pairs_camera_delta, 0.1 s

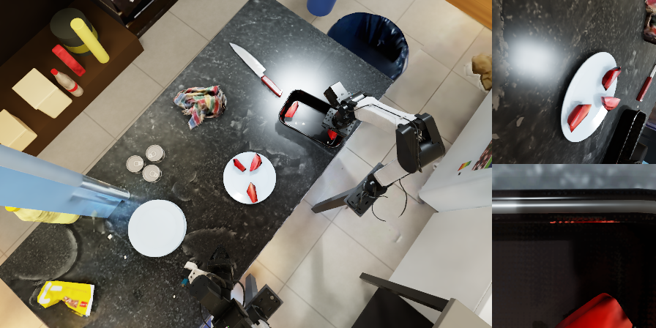R 335 -135 1172, 0 21 98, 87 48 -10, 52. L -78 267 944, -6 -60 80, -7 -80 -60, 19. Camera 1143, 0 -23 -97

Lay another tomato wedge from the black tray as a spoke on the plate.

R: position x=+0 y=+4 z=+5 rotation rx=-1.4 ry=+0.4 rz=-0.1 grip=+1 | L: position x=+0 y=+0 z=+0 rotation rx=+0.0 ry=+0.1 rz=+0.1 grip=+1
